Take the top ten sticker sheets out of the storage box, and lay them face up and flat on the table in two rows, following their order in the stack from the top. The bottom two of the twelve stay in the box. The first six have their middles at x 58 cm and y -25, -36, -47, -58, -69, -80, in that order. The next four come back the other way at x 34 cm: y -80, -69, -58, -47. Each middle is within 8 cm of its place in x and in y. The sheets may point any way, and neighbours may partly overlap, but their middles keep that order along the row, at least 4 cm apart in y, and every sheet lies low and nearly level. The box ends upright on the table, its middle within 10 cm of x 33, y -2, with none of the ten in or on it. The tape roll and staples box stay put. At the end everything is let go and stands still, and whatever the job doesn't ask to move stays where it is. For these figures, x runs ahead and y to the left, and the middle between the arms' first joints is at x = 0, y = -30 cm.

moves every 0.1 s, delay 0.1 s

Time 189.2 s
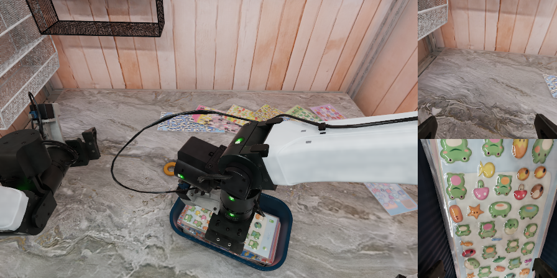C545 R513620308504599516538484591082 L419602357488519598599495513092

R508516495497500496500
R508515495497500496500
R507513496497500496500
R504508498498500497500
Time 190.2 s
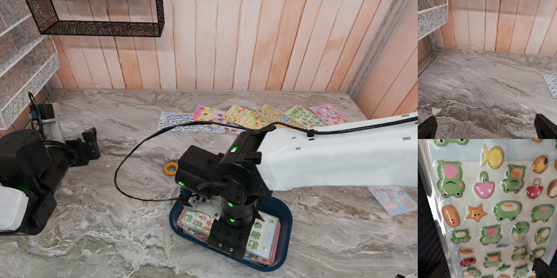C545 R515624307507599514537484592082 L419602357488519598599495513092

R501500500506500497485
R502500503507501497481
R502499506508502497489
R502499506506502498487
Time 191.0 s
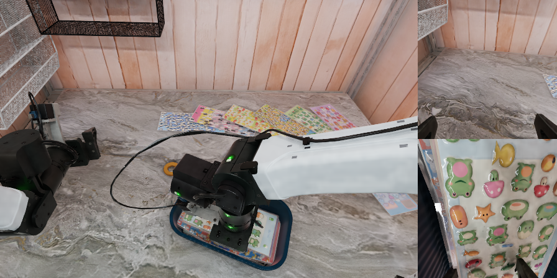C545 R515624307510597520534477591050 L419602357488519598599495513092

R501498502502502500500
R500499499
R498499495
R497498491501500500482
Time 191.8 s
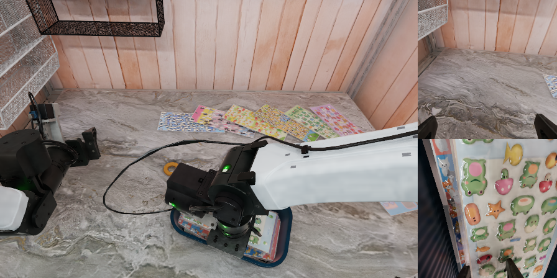C545 R514624306512596526535471589030 L419602357488519598599495513092

R499504493496500501500
R499504493496500501500
R499504494496500501500
R499504494496500501500
R499504494496500501500
R499504494496500501500
R499504494496500501500
R499503494496500501500
R499503494496500501500
R499503494496500501500
R500503494496500501500
R499503494496500501500
R500499496496500500512
R501495498496500500512
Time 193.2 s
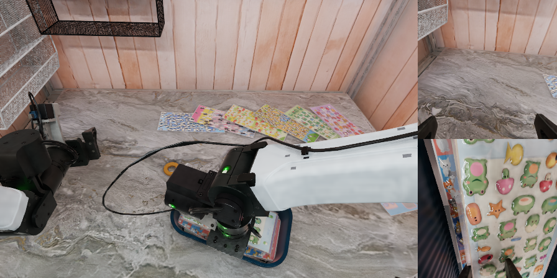C545 R514624305511596526536472589031 L419602357488519598599495513092

R500495497497500500500
R500494496
R499495494499500499495
R498496491499500499495
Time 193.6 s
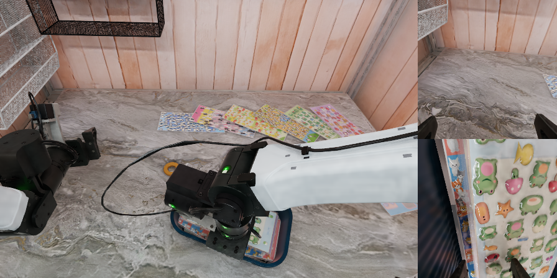C545 R514624305511596524536474589040 L419602357488519598599495513092

R499496493499500499487
R499497493498499499489
R500499495498499499494
R500500495497499499500
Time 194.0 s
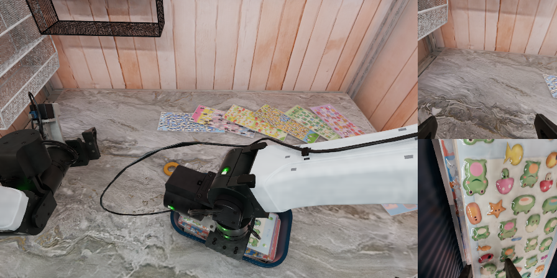C545 R514624305511596525537472589028 L419602357488519598599495513092

R500502496497499499500
R501504497497499499500
R501503497497499499500
R501503497497499499500
R500503497497498499500
R500503496497498499500
R500503496497498499500
R500503496497499499500
R500503497497499499500
R500503497497499499500
R500503496497499499500
R500503496497499499500
R500503496497499499500
R500503496
R500503496
R499503495502499497490
R499503493507499495490
R499503494512499493487
R499504493516500491489
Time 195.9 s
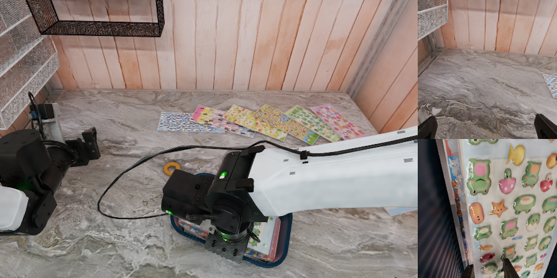C545 R514624304513595529535468588024 L419602357488519598599495513092

R500501495515500492492
R500498497514501493494
R500497496512501494482
R500497496512501494482
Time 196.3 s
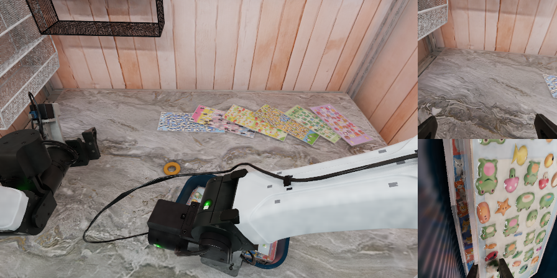C545 R513623303519588544532453582016 L419602357488519598599495513092

R500494496511501495486
R500491497510501495488
R500486498508501497488
R501482500507501497488
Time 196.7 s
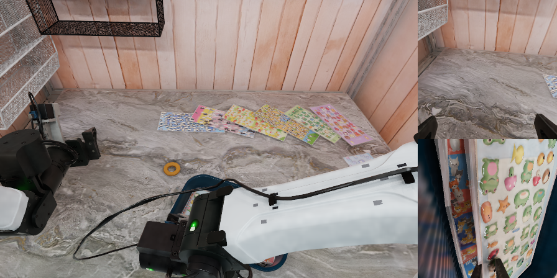C545 R513623302522583551530444577011 L419602357488519598599495513092

R501477501507500498490
R500472503507500499490
R499465506509500499490
R498458508511500500491
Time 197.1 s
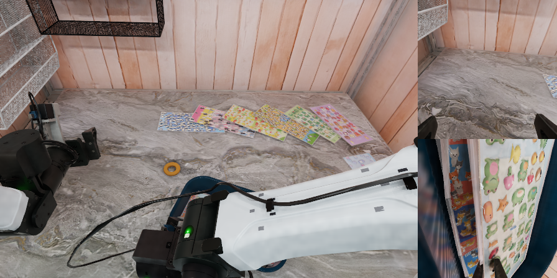C545 R514621300525582551528443577009 L419602357488519598599495513092

R500450513514500499491
R502443518517499499492
R504441522519499499493
R504440524521499499493
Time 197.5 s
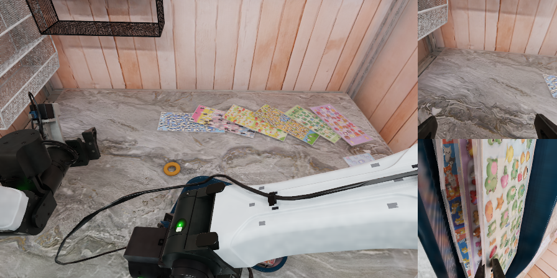C545 R514615300528581552527441576007 L419602357488519598599495513092

R503448522519499500494
R502456520518499501494
R501462517516498502494
R500465516515498503494
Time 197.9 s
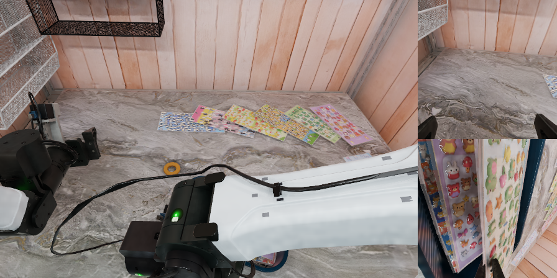C545 R515609301531577556525437573006 L419602357488519598599495513092

R498466516514498504494
R498467516514498504494
R497470515513498504494
R498478513511499503495
